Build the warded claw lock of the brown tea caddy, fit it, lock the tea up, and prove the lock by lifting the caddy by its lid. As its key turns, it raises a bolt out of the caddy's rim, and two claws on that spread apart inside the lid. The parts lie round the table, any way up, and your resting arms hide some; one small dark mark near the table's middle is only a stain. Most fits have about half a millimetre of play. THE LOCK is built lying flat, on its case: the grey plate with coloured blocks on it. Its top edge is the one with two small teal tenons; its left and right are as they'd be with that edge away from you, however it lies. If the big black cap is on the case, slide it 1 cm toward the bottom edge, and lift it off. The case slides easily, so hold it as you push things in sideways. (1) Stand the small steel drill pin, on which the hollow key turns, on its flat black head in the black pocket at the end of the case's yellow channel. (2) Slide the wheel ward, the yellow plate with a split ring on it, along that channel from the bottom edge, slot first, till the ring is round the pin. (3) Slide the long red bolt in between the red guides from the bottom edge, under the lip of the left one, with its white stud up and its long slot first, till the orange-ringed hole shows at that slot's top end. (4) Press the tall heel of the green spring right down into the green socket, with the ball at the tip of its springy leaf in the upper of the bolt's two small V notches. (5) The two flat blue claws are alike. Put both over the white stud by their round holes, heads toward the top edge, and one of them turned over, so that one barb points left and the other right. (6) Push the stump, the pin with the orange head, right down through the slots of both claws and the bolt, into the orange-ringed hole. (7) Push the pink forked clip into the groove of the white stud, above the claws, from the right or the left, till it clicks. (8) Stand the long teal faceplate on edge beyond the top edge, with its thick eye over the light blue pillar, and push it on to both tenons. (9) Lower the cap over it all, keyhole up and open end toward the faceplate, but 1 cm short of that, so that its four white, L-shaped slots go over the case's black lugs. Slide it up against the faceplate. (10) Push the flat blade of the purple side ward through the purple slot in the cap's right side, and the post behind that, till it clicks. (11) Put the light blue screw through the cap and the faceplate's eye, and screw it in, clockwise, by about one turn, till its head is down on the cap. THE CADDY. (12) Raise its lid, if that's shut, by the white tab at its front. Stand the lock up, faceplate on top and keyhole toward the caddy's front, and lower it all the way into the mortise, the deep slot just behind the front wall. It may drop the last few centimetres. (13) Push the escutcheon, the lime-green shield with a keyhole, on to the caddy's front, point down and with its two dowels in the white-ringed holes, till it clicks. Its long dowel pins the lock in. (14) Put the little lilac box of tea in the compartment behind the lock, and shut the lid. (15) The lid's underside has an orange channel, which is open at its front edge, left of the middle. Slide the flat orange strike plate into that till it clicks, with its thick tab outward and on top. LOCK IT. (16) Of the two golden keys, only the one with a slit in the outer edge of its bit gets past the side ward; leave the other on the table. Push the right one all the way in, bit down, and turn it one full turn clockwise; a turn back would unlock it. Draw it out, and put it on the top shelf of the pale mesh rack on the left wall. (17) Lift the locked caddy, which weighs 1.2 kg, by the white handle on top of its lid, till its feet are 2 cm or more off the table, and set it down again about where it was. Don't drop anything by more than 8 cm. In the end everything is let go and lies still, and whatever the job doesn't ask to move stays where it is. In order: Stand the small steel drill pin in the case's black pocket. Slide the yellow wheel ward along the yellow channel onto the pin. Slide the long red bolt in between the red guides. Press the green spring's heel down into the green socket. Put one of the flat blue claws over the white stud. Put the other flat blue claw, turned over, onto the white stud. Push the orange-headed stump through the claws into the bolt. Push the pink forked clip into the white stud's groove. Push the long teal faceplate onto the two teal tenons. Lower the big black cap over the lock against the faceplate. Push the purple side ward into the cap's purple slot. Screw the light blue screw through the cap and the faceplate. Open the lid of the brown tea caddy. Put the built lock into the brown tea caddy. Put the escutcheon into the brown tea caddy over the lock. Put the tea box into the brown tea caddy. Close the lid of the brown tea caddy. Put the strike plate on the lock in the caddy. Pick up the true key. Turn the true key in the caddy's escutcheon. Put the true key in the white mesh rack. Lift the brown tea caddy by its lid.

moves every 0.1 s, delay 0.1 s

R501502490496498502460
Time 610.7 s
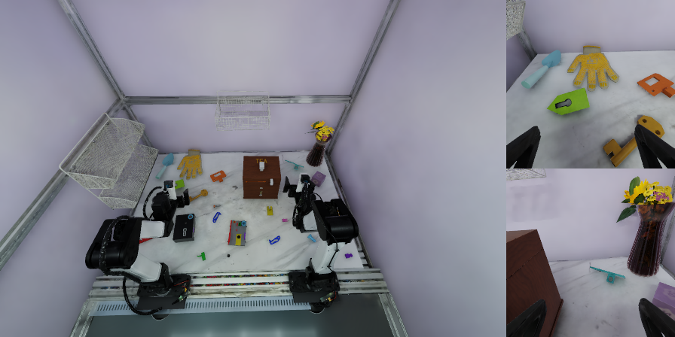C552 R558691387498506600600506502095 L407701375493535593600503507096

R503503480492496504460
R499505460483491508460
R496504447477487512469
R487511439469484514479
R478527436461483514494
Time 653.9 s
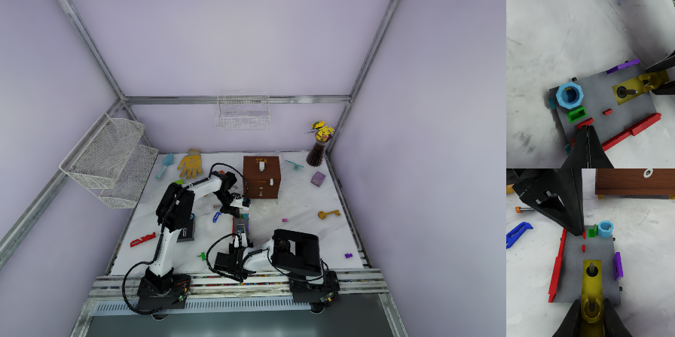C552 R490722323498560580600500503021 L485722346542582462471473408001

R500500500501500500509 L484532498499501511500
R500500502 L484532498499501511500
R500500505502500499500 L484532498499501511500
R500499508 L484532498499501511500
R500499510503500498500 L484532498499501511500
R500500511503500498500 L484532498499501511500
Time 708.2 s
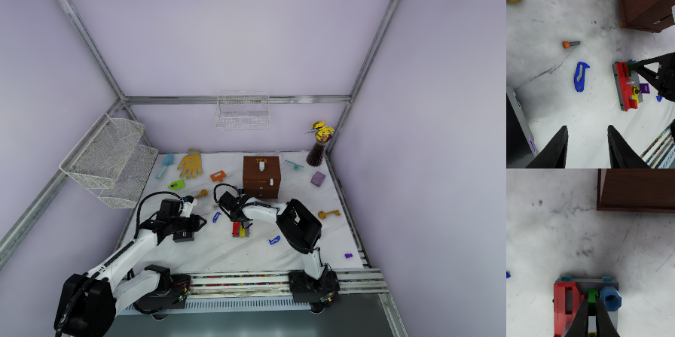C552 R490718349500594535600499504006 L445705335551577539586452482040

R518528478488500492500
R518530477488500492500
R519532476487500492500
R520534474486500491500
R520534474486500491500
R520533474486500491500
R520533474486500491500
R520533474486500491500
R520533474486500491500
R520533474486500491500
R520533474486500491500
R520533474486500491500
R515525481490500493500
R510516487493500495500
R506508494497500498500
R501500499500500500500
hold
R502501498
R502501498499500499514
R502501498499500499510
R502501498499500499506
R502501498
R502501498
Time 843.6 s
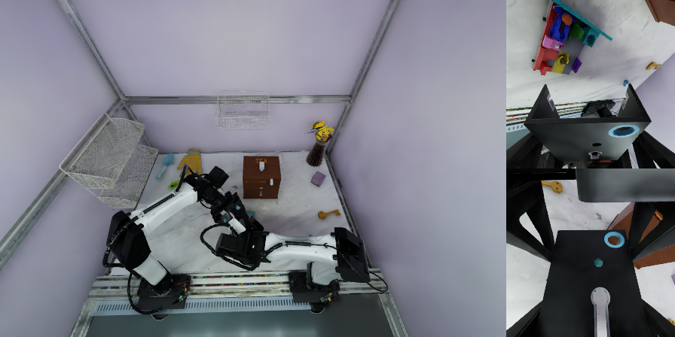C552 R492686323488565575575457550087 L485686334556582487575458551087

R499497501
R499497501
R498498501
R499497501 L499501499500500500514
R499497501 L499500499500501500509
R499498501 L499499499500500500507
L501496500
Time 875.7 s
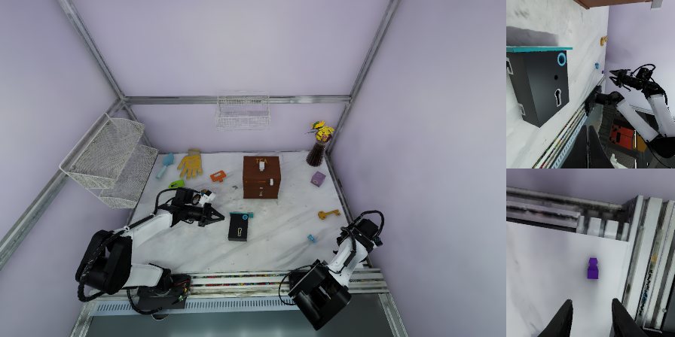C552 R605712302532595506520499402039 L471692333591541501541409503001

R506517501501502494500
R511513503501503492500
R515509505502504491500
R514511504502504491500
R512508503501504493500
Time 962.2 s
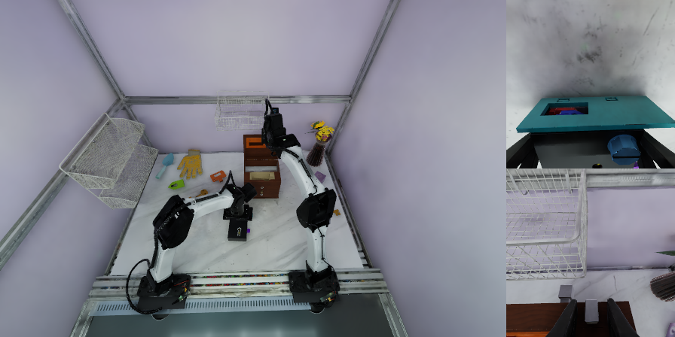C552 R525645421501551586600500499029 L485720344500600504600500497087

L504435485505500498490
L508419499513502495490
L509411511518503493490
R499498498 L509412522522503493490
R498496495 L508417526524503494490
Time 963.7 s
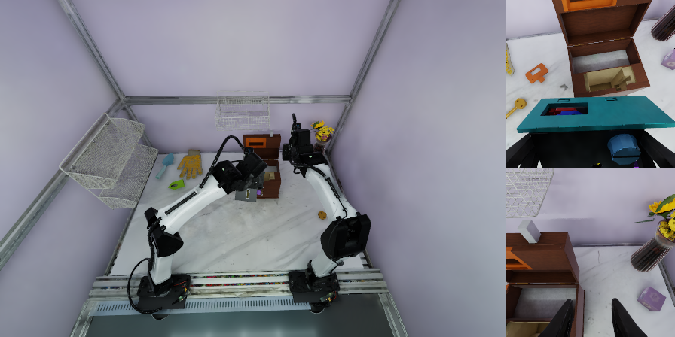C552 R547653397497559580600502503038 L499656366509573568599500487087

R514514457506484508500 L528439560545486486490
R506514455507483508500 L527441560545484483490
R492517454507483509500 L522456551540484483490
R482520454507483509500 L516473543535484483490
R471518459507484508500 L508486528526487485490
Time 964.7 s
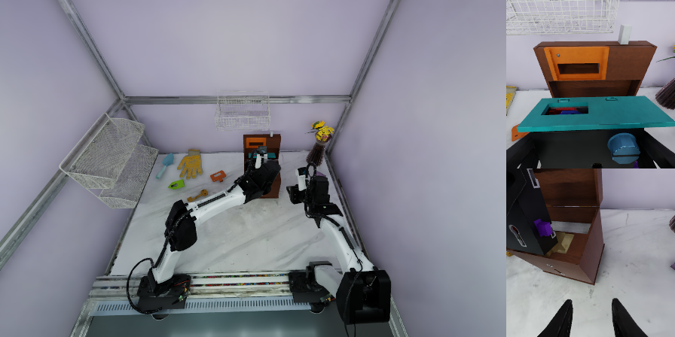C552 R546679365466557575594517530039 L511659389497530595600499503087

R495488499504499503500 L499478503509498488490
R495490499503499503500 L499478502508499489490
R495490498503499503500 L499478502507499489490
R495491498503499503500 L499479502506499489490
R496492498502499503500 L499479502506499490490
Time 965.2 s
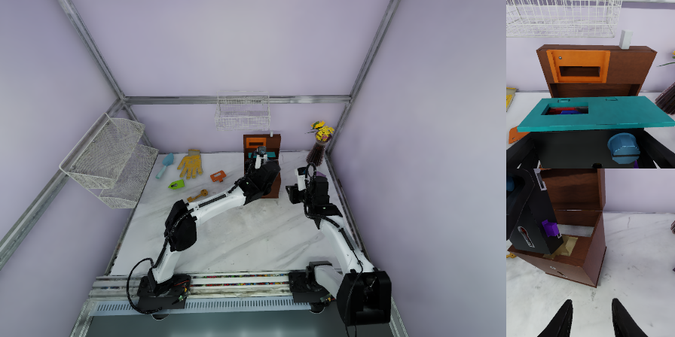C552 R546677365465555576594517530039 L511658389497528596600497504087

R497495499 L499479502506499490490
L499479502506499490490
L499480501506500490490
L499480501505500491490
L499480501505500493490
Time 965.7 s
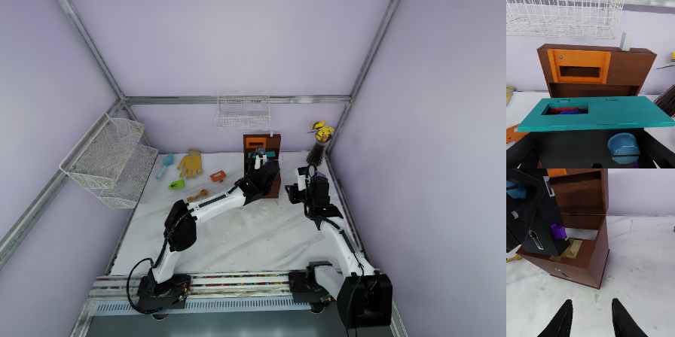C552 R545676364463553576593519531039 L511659389498527596600493504087

L498476501505499494490
L498477500504499495490
L498481500503500497490
L499485500
L500490500
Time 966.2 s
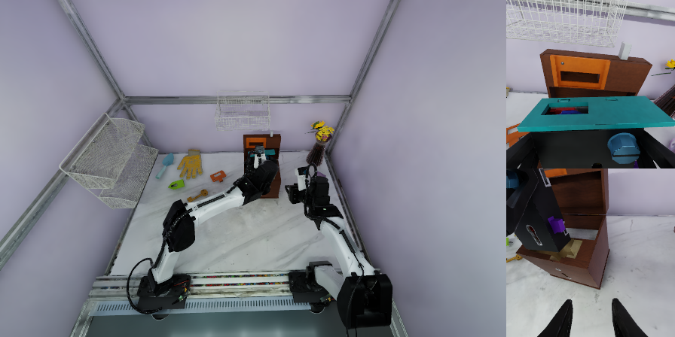C552 R545676364463553576593519531039 L511655390499524597599489504087

L500495501
hold
hold
hold
L500506501501499501490
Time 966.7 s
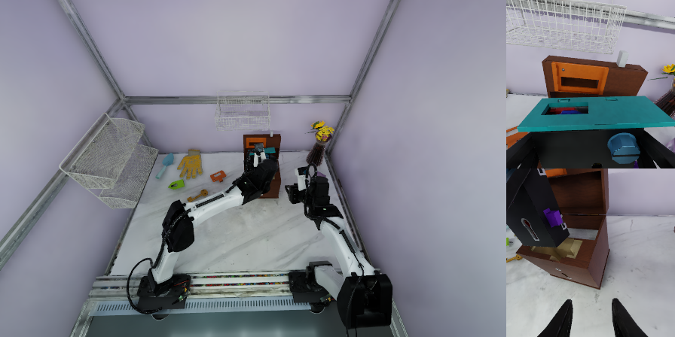C552 R545676364463553576593519531039 L511653390500523597599487503087

L500511501
L499514501
L499520501
L498525500499498503490
L498525500499498503490
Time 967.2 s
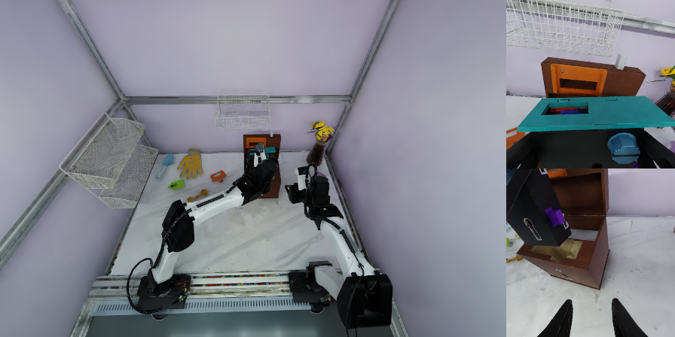C552 R545675364463553577593519531039 L511653390500521598599486503087

L498524501499498503490
L498524502499499503490
L497523502499499503490
L497522503498499503490
L495520503498499503490
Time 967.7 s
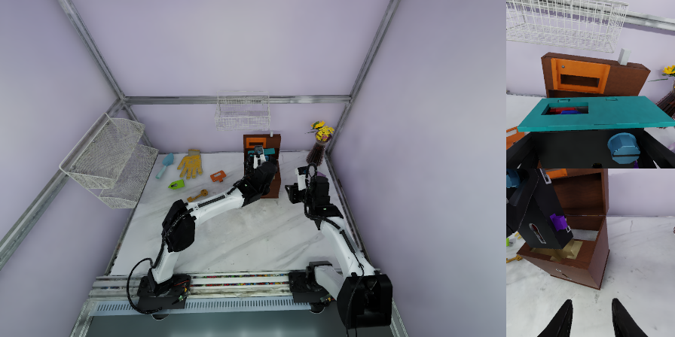C552 R545675364463553577593519531039 L511656390499520598599486504087

L495519503498500503490
L494519501499500503490
L494519500500500504490
L497518496503500505490
L500519493505500506490
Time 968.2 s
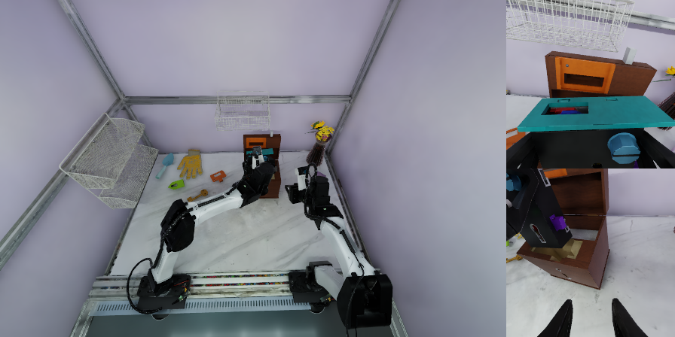C552 R545676364463553576593519531039 L509657391499518598599486504087

L502520492506500508490
L502520492506499508490
L502521492507499508490
L502521492507499508490
L503522491507499508490
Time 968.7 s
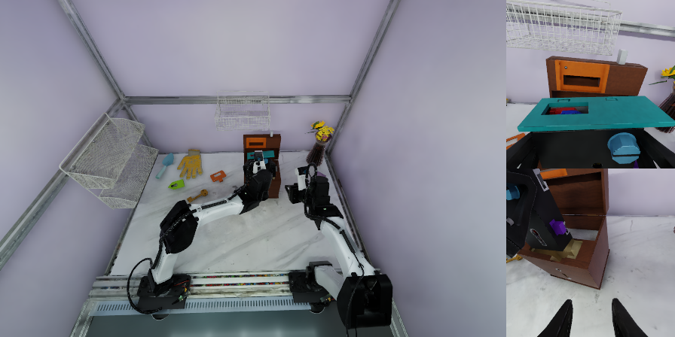C552 R545676364463553576593519531039 L510657388499508600599489502087

L504522491507500508490
L506523491507500508490
L507527491507500509490
L509529494504501508490
L513535494502502508490
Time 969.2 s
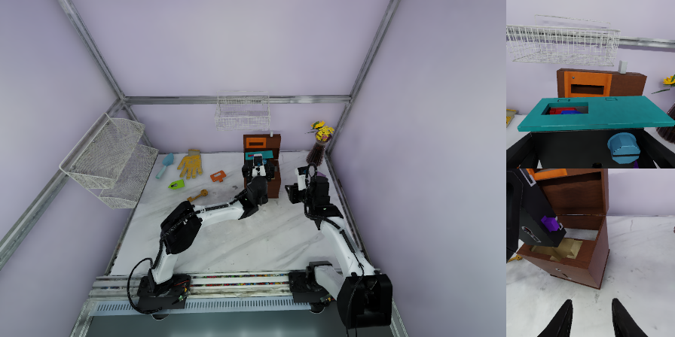C552 R545676364463553576593519531039 L508654385495495600600492504087

L515540494501503509490
L515542495499503509490
L515545496498503509490
L515543497496504508490
L514541498496504508490
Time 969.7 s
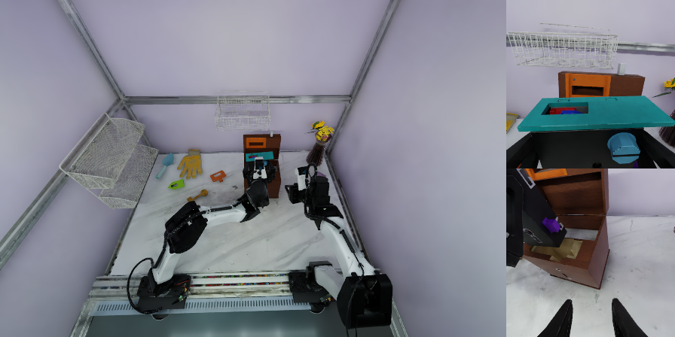C552 R545676364463553576593519531039 L508655384494490599600493505087

L514540498496504508490
L514540498496504508490
L514540498496504508490
L514541498495505508490
L513537498495504508490
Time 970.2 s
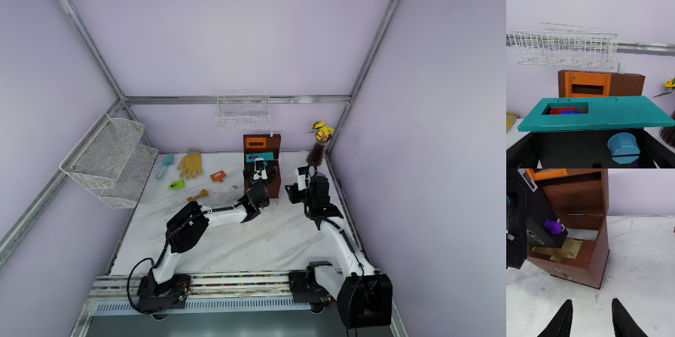C552 R545676364463553576593519531039 L509657384494490599600494505087

L511531499495504507490
L511531499495504507490
L510530500495504507490
L510530500495503506490
L510529500494503506490
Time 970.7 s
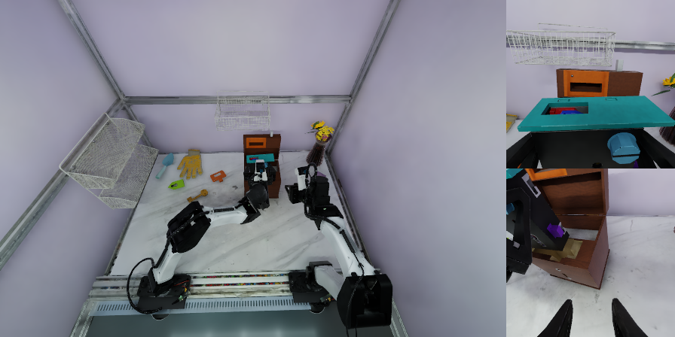C552 R545676364463553576593519531039 L509657384495488599600495504087

L509529501494503506490
L509529501494503506490
L509529501494503506490
L508523502494503505490
L508516503494503505490
L507510503494503505490
L506502504494503505490
L506498504493503504490
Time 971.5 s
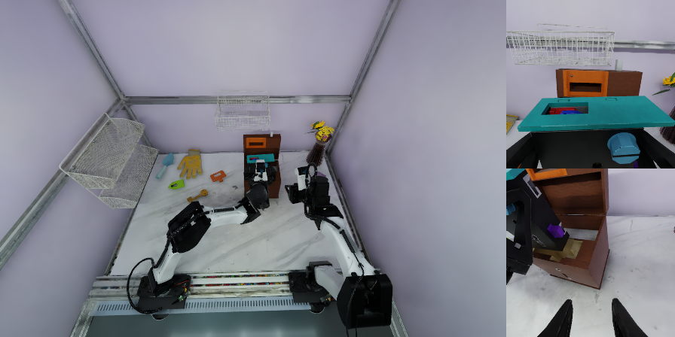C552 R545676364463553576593519531039 L510658384495489599600496504087

L505494504493503502490
L503493504493503500490
L502494504493502498490
L502493503492502498490
L503493503492502497490
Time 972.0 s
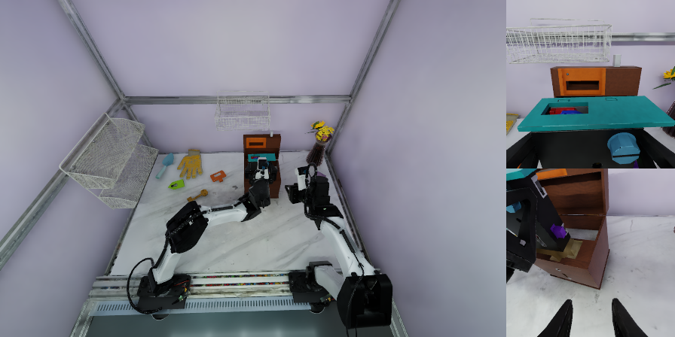C552 R545676364463553576593519531039 L511658385496495600600499504087

L502493502492502496490
L502493502492502496490
L501493501493502496490
L501494500494502496490
L501494498496502496490
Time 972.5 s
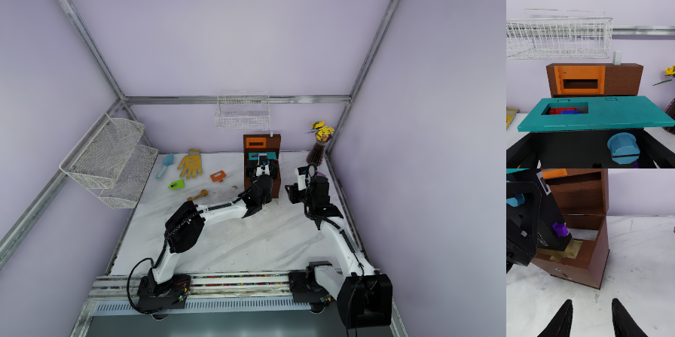C552 R545676364463553576593519531039 L511657387496502600600498504087

L501494498497502496490
L501494497497502497490
L502494497498502497490
L502495497498502498490
L501495498
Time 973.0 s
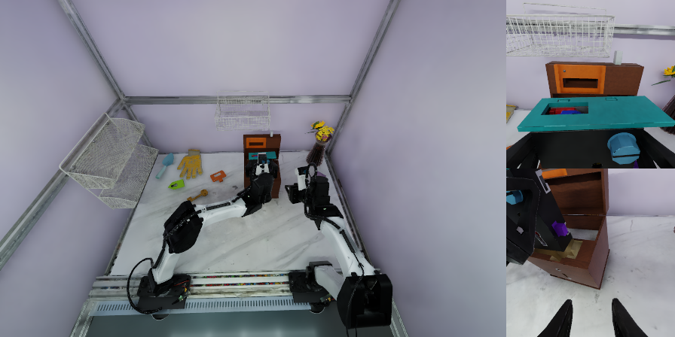C552 R545676364463553576593519531039 L512658387497505600600496503087

L497489500
L497488500
L497488500
L497488500
L496488501
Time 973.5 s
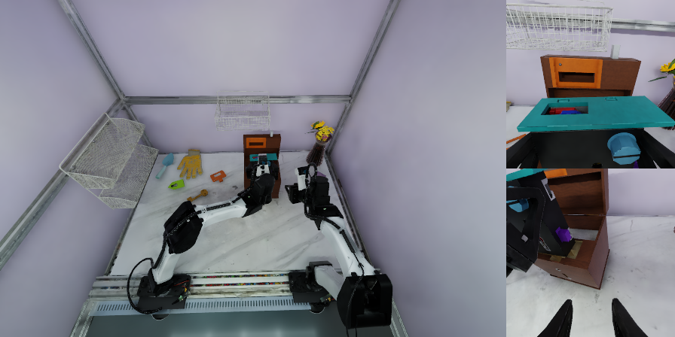C552 R545676364463553576593519531039 L513659386499507600600494502087

L496489501
L495489501
L495490501502498499490
L495490501502498498490
L495491501502498497490
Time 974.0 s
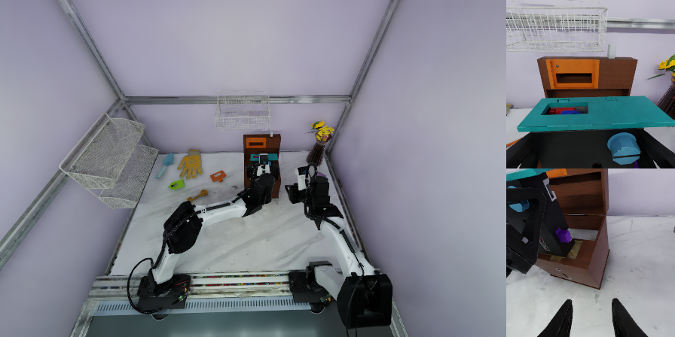C552 R545676364463553576593519531039 L513659386500507600600497500087

L496491500502498497490
L496491500502498497490
L497491500502498497490
L497492500502499497490
L498493500502499497490
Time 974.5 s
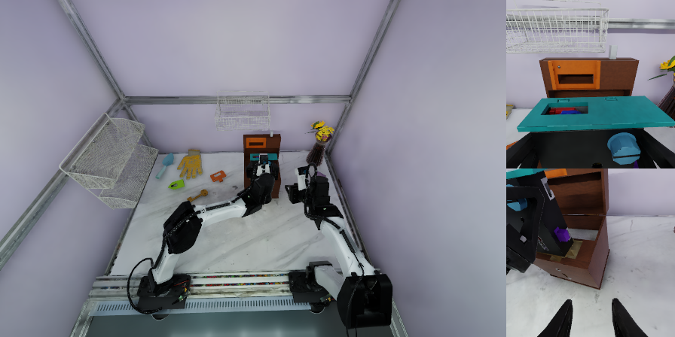C552 R545676364463553576593519531039 L513658386499507600600498501087

L499494500501500497490
L500496500
hold
hold
hold
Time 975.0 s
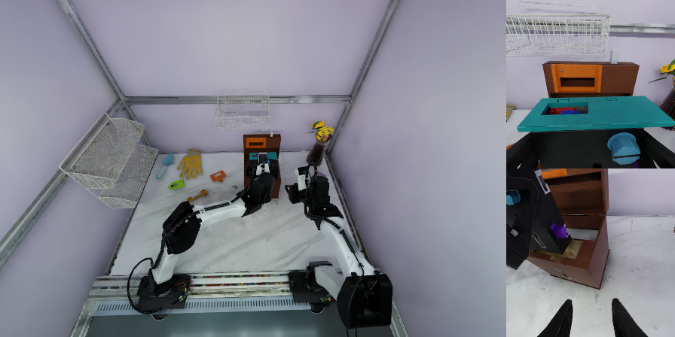C552 R545676364463553576593519531039 L512656386499506600600496501087

hold
L501501501
L500501501
L499501502
L498502502
L498504502
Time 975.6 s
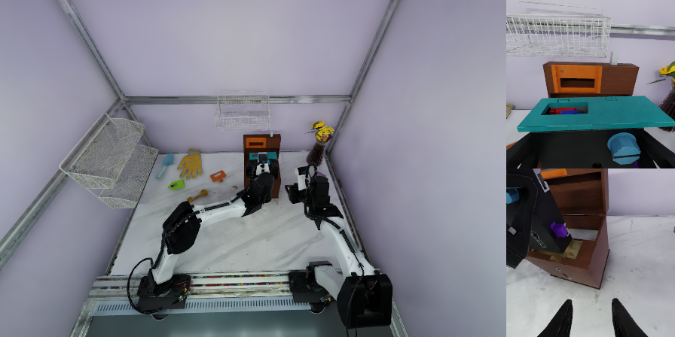C552 R545676364463553576593519531039 L512656386499505600600495501087

L498505503
L498507503
L498509503
L497511503
L497514502
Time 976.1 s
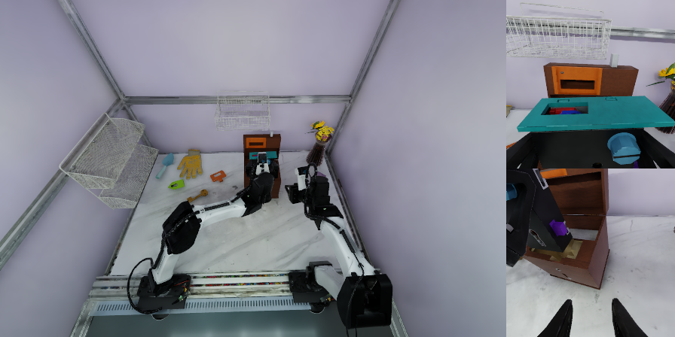C552 R545676364463553576593519531039 L512655386499504600600493501087

L497516502
L497519502499500503490
L497522502498500504490
L498523503498500504490
L498523503497500504490
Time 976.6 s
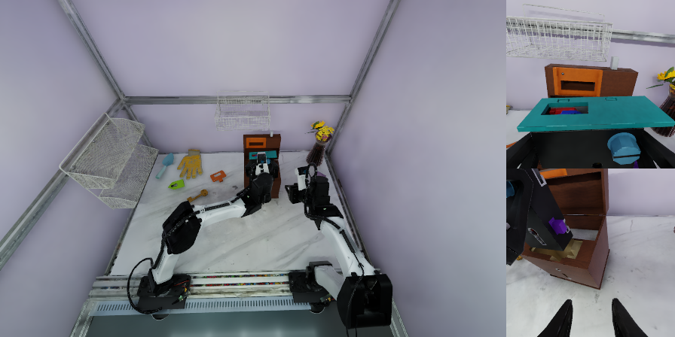C552 R545676364463553576593519531039 L512655386499503600600491501087

L498524503497500505490
L498524503497500505490
L498525503497500505490
L498524503497500505490
L498524503497500506490
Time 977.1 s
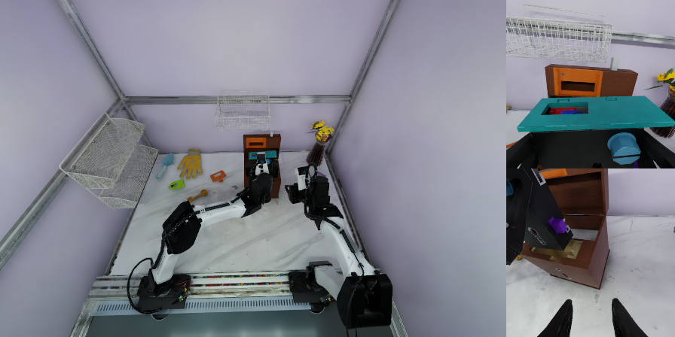C552 R545676364463553576593519531039 L512655386499502600600490501087

L499522503497500505490
L500516502498500504490
L502512502498501503490
L503510501498501503490
L502509501
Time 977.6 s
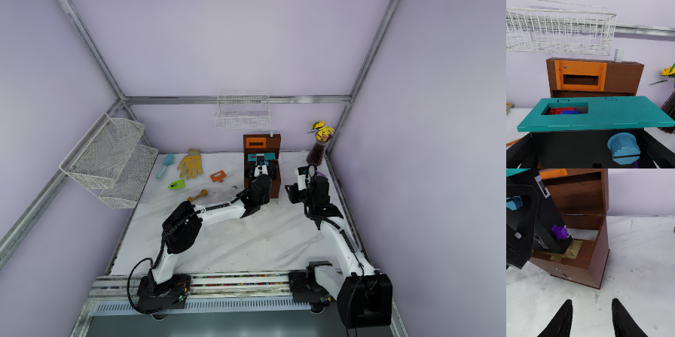C552 R545676364463553576593519531039 L511658386498504600600493502087

L502509501
L502508501
L502508501
L502508501
L502508501
L501506501
L500504501
hold
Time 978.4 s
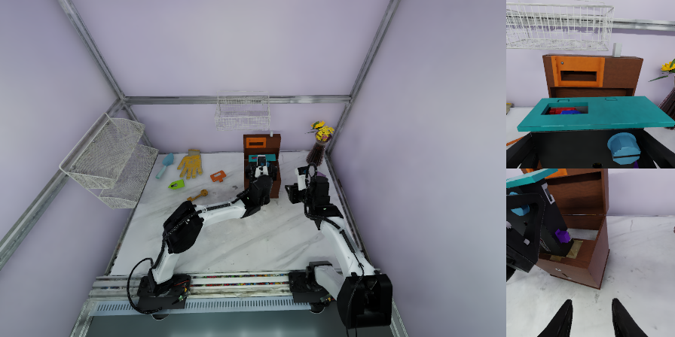C552 R545676364463553576593519531039 L512661386499506600600496501087

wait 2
L500500498502499500490
L501502497
L501503496503499500490
L502504495504499500490
L502504495504500500490
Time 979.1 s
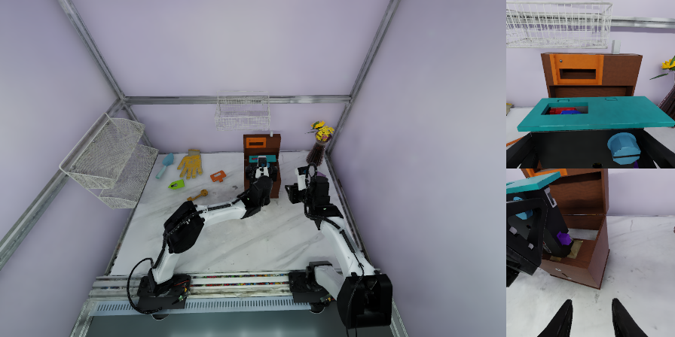C552 R545676364463553576593519531039 L512662386499505600600497501087

L501502495505500500490
L501500495504500500490
L501501495504499500490
L502503495504499501490
L502504495504500501490
